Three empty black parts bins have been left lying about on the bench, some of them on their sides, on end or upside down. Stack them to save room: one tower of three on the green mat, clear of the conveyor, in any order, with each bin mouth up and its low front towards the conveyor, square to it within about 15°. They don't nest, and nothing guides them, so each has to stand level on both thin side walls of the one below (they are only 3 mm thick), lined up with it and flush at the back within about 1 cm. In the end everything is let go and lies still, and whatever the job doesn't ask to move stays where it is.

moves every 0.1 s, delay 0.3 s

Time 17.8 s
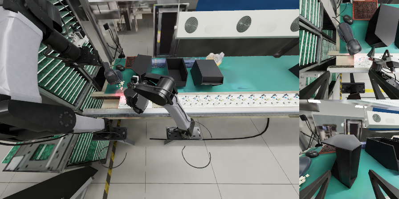C559 R481618361525501597597499475091 L426569344502588547600498500092

R504503512
R505505520
R503506523499497501500
R497506517499495501500
R494505514499494501500
R493507513499494499500
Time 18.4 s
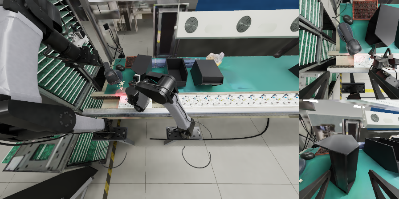C559 R484618365528501596596499472091 L426569344502588547600498500092

R494507513498495499500
R495508512498495499500
R495506511498495499500
R494506510498495499500
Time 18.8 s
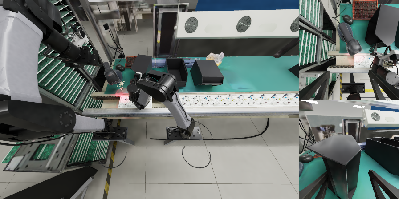C559 R485618370528500596596501472091 L426569344502588547600498500092

R494507509498495499500
R494508508498495498500
R495508509498496498500
R494507507498496498500
